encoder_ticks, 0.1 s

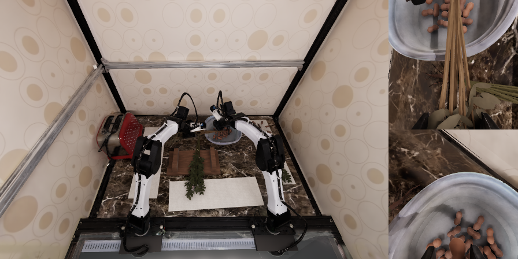R joints 21 131 114 -33 -3 -19, 561 -87 130, 58 28 -76, 59 -79 17, 34. L joints -23 126 104 -35 20 66, 499 59 116, 36 -49 -79, -92 -6 -38, 49. Camera -127 67 896, 64 -1 -77, -1 -100 0
2292,3535,3343,1670,2010,1827,34,1785,3478,3232,1651,2272,2798,49

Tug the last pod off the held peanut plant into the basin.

2291,3540,3343,1674,2012,1826,34,1785,3478,3232,1651,2272,2798,12
